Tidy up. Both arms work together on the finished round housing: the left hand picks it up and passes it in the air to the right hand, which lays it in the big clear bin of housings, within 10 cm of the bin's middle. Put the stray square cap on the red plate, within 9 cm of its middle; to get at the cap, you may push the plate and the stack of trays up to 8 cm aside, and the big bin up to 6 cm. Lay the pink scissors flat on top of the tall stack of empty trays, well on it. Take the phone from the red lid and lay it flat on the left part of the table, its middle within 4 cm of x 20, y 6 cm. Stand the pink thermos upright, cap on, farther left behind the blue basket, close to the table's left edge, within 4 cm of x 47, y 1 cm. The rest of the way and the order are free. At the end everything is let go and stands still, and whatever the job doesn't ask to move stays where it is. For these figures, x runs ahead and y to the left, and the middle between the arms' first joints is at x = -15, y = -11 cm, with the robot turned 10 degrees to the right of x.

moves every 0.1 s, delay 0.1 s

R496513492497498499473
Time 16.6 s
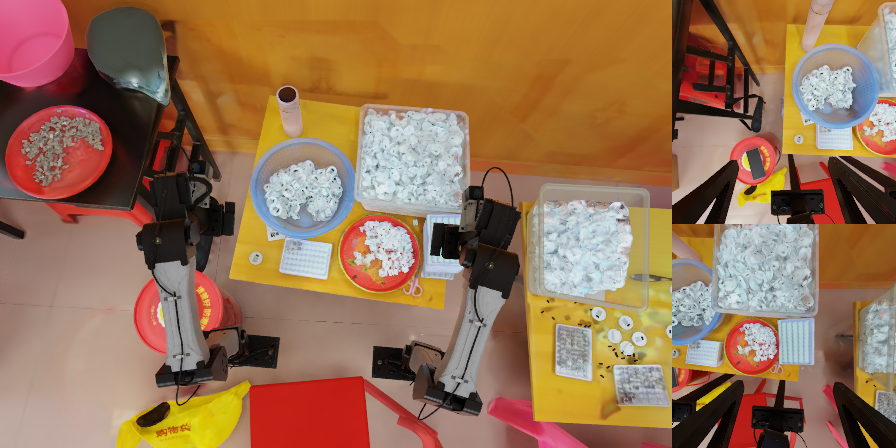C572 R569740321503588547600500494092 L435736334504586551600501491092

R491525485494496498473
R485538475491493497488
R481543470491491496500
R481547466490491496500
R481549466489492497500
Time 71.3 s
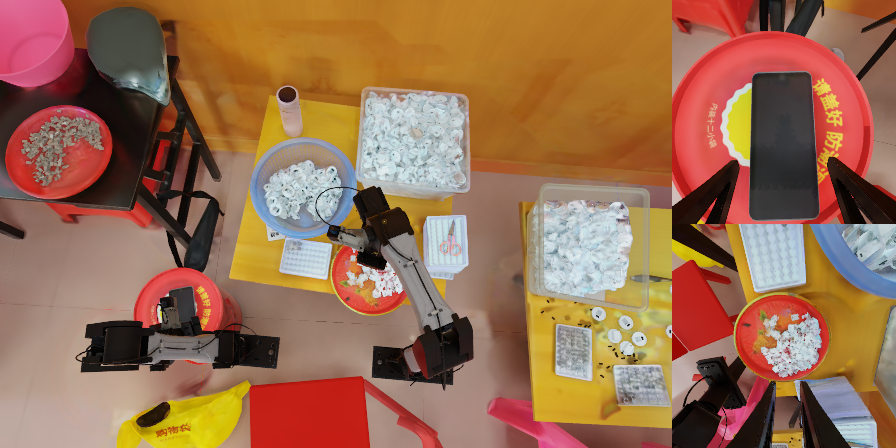C572 R525774318491600504528499596026 L391845284491585552598498520091

hold
hold
L501504500
L501509500
L502512501
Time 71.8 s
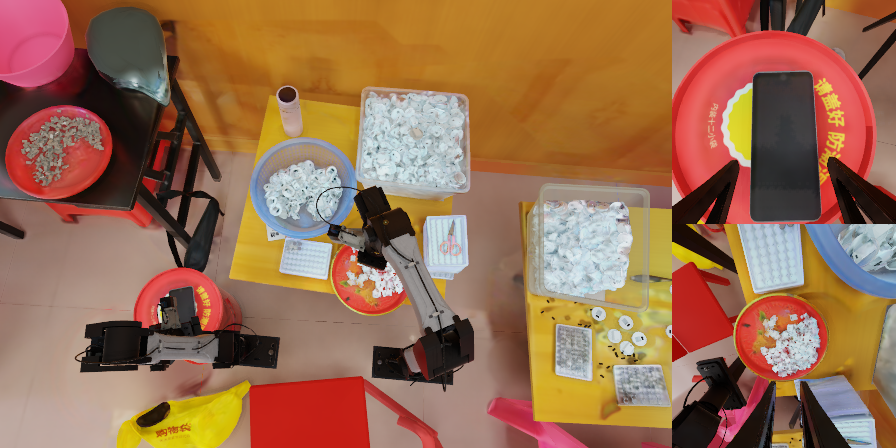C572 R525774318491600504529499596026 L391847284490585552598499520091

L502512501
L501508501
L502503500
hold
L502501500
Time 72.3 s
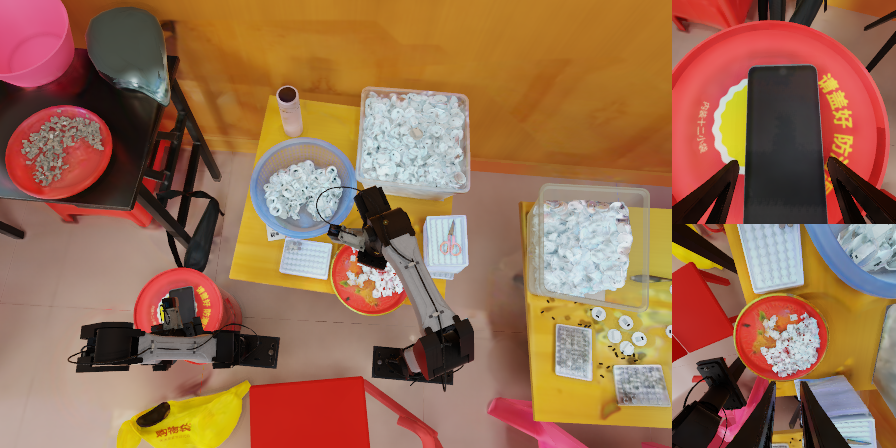C572 R525774318491600504529499596026 L391849284491585552598499520091

L502501500
L502501500
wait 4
L501501499499500499469
L501501499499500499469
L500501498499500500484
L500501498499500499486
L500501499499500499486
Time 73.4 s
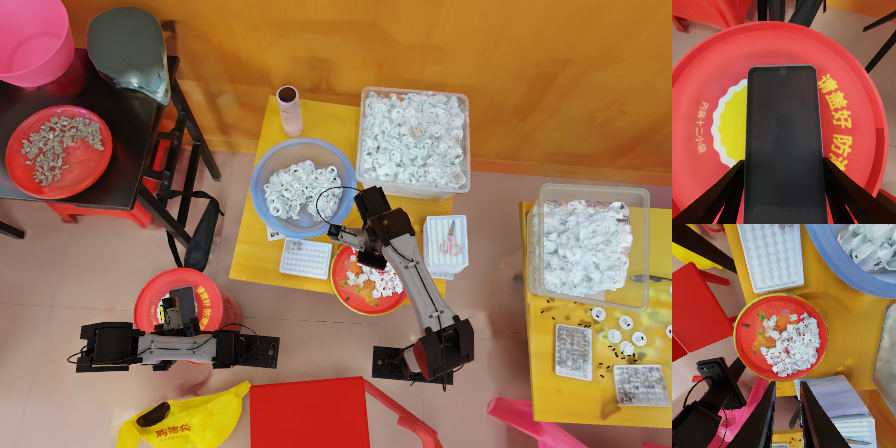C572 R525774318491600504529499596026 L391849284491585553598498520075

L500501499499500499486
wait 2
L503487499
L506473499
L499463499
L488458501501500505490
L489471502502500505490
L489482502502500505490
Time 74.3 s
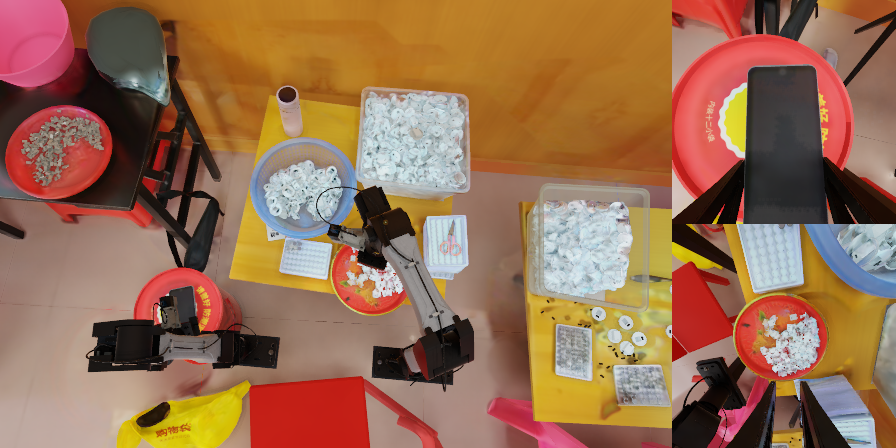C572 R525774318491600504529499596026 L393839283494586550598495520075

L492490503502501503490
L493492503502501503490
L492491503502500504490
L492491503502500504490
L494493503502500503490
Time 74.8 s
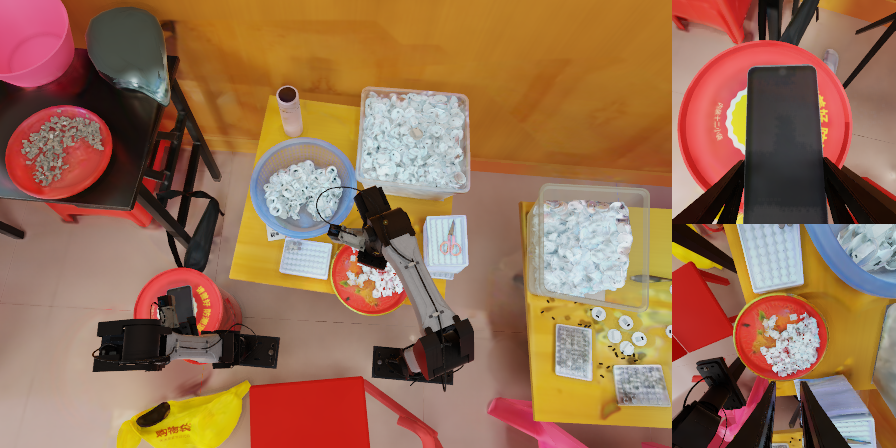C572 R525774318491600504529499596026 L392839283493586550598497520075

L497495503
L498497503
L499498502
L499499501
hold
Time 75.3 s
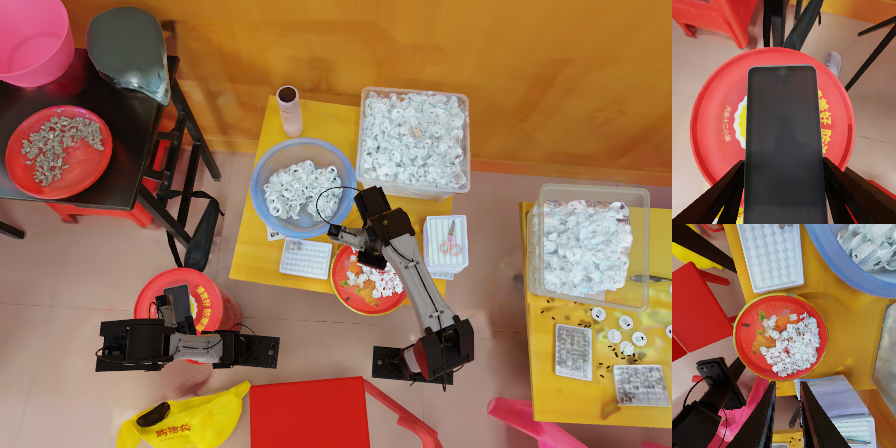C572 R525774318491600504529499596026 L391837284491585551598498520075

hold
hold
hold
L492484500499500501490
L484467500497500503490
L489446510497503506490
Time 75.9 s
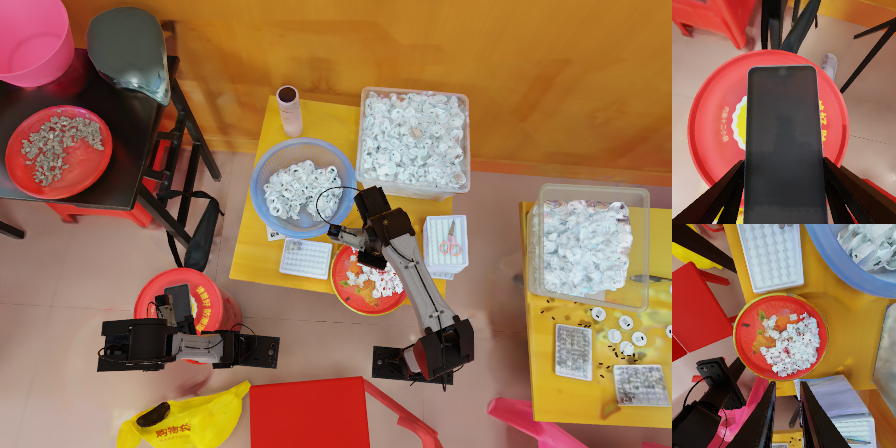C572 R525774318491600504529499596026 L391833284493585552598496520075

L501435520497505506490
L520435534499507504490
L526440542499507503490
L533448547499506502490
L538455549500505501490
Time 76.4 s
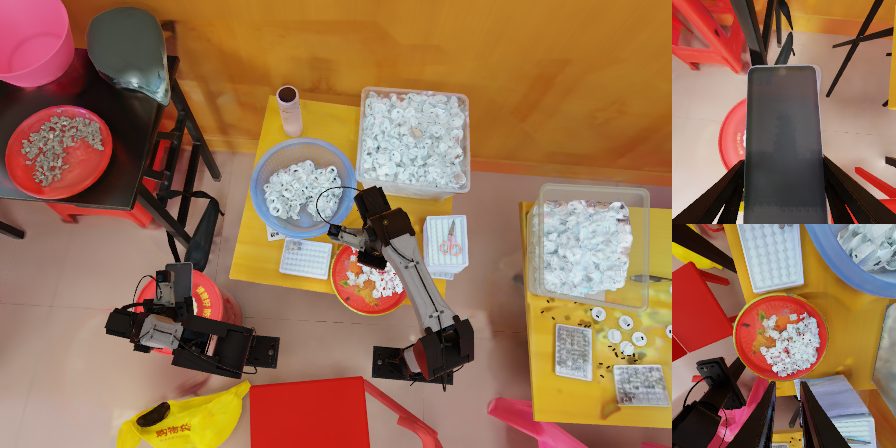C572 R525774318491600504529499596026 L399808297496585552600502503075

L543466549500502500490
L545475548501500499490
L549487545499497497490
L549495544497495497490
L545501542497493497490
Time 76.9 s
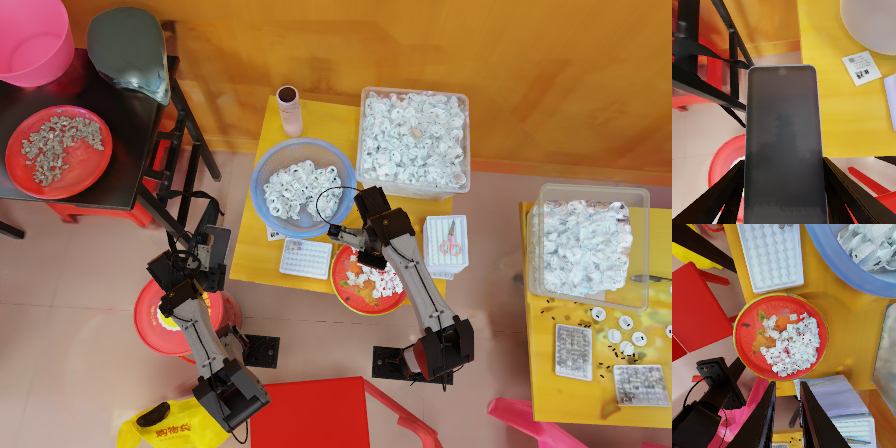C572 R525774318491600504529499596026 L427796320509583554598503480075

L540504542497492499490
L527519530496489500490
L518532520494488501490
L505536511494488503490
L500539503494489503490
